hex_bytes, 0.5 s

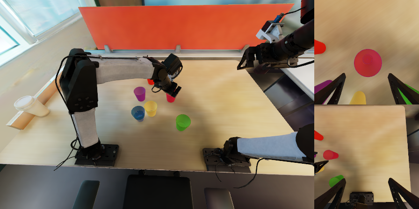R 365 244 345, 2 88 47, 100 0 -4, 95. L 64 448 419, 29 88 38, 78 1 -62, 95. Camera 567, -2 82 58, 100 2 0

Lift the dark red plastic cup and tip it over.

8008008008008008000008908209CF802803802000
